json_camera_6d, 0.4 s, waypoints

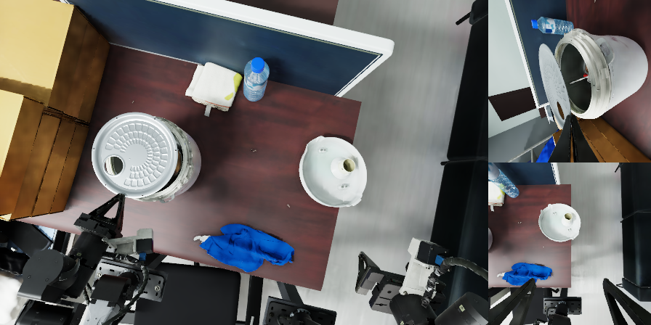R 276 197 524, 8 -41 91, 97 23 1, 93. L -272 81 589, 28 -80 54, -17 51 84, 4. Camera 836, 1 -5 -100
{"right": {"position": [0.276, 0.197, 0.524], "rotation": [0.216, -0.884, -0.414, 0.973, 0.231, 0.014], "gripper": 0.093}, "left": {"position": [-0.272, 0.081, 0.589], "rotation": [0.945, 0.326, -0.005, -0.171, 0.510, 0.843], "gripper": 0.004}}

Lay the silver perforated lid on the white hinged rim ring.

{"right": {"position": [0.276, 0.197, 0.524], "rotation": [0.216, -0.884, -0.414, 0.973, 0.231, 0.014], "gripper": 0.093}, "left": {"position": [-0.272, 0.077, 0.586], "rotation": [0.921, 0.390, -0.003, -0.195, 0.469, 0.861], "gripper": 0.000}}
